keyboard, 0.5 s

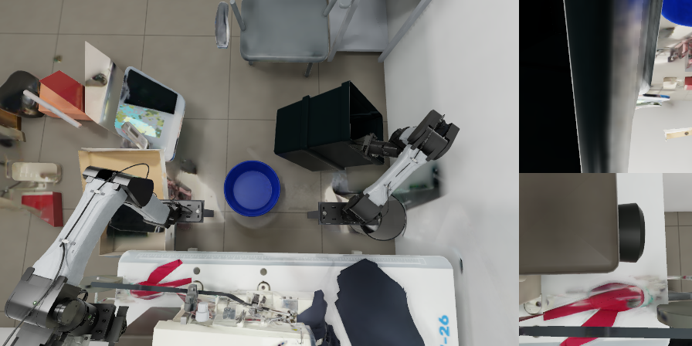R -360 672 -249, -3 88 -48, -100 -2 4, 92. L 404 1155 317, -74 59 31, -31 11 -95, 16. Camera 1705, 0 99 16, 100 0 0

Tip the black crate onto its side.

L> d11 r5 w5 i1 x16
